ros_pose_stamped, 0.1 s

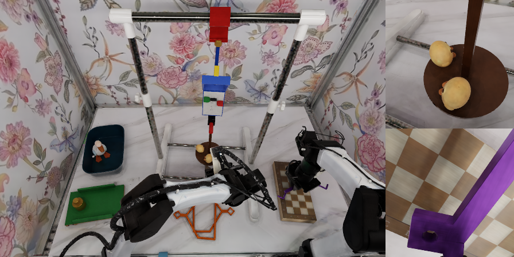R 247 -317 87, 1 0 -100, -90 -43 -1, 11. L 300 -19 148, 84 25 -48, 29 -96 2, 52. Camera -129 59 887, 64 0 -77, -1 -100 0
right_pose: {position: {x: 0.2469, y: -0.3168, z: 0.0867}, orientation: {x: -0.845, y: 0.534, z: -0.004, w: 0.000}}
right_gripper: {position: 0.0111}
left_pose: {position: {x: 0.3000, y: -0.0187, z: 0.1482}, orientation: {x: -0.852, y: -0.131, z: -0.503, w: 0.067}}
left_gripper: {position: 0.0521}

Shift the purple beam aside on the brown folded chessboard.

right_pose: {position: {x: 0.2441, y: -0.3126, z: 0.0817}, orientation: {x: -0.799, y: 0.602, z: 0.002, w: -0.002}}
right_gripper: {position: 0.0000}
left_pose: {position: {x: 0.3021, y: -0.0130, z: 0.1535}, orientation: {x: -0.840, y: -0.131, z: -0.519, w: 0.088}}
left_gripper: {position: 0.0519}
